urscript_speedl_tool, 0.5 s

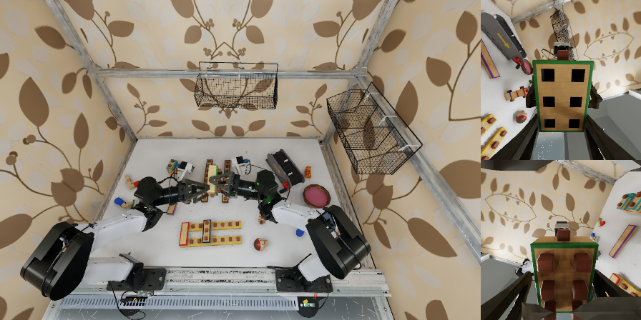R -94 597 377, -98 -7 17, -1 95 32, 89. L -117 606 355, 99 -6 15, 0 -95 -32, 63. Camera 867, 0 78 63, 100 0 0

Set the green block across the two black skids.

speedl(in_tool([-0.001, -0.001, 0.000, 0.01, 0.00, 0.00]), a=5) # right
rq_move(151) # right
speedl(in_tool([0.000, 0.001, 0.000, 0.00, 0.00, 0.01]), a=5) # left
rq_move(151) # left
